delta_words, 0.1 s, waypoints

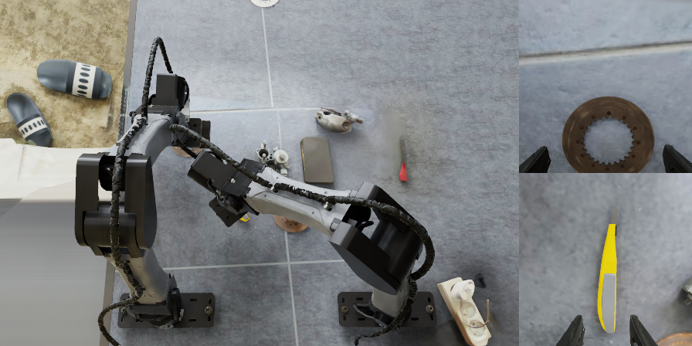R -62 879 255, -14 98 16, 74 -1 67, 39. L -186 897 431, 1 95 33, 100 0 -3, 92. Camera 926, -1 94 35, 100 1 0

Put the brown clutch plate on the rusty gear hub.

R right 87 up 76 away 10 tipaway 3 cw 9 tipleft 2 open 1 L right 2 down 4 away 1 tipaway 0 open 1
